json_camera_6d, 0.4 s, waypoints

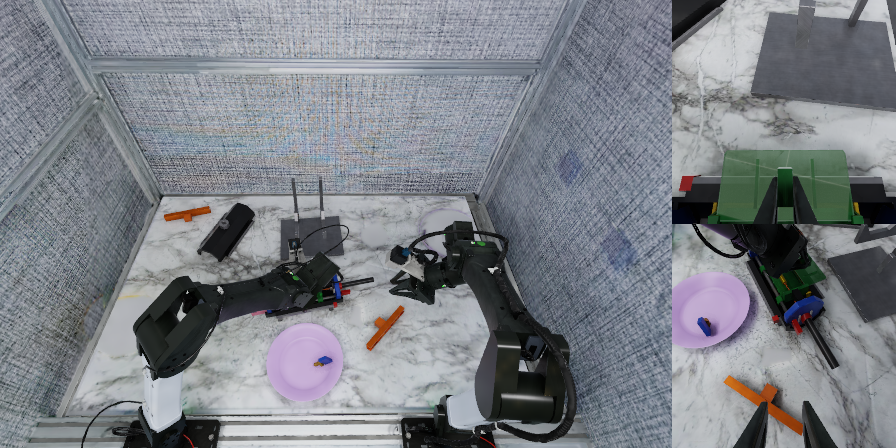R 142 148 816, -73 30 61, 22 -74 63, 26. L -103 141 946, -17 -10 98, 97 -17 15, 10. Camera 887, 1 -65 -76
{"right": {"position": [0.142, 0.148, 0.816], "rotation": [-0.641, -0.600, -0.478, 0.222, -0.742, 0.633], "gripper": 0.026}, "left": {"position": [-0.103, 0.141, 0.946], "rotation": [-0.156, -0.980, -0.122, 0.973, -0.174, 0.149], "gripper": 0.010}}

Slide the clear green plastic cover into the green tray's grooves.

{"right": {"position": [0.142, 0.147, 0.816], "rotation": [-0.639, -0.599, -0.482, 0.221, -0.744, 0.630], "gripper": 0.026}, "left": {"position": [-0.100, 0.149, 0.939], "rotation": [-0.148, -0.982, -0.120, 0.974, -0.165, 0.152], "gripper": 0.000}}
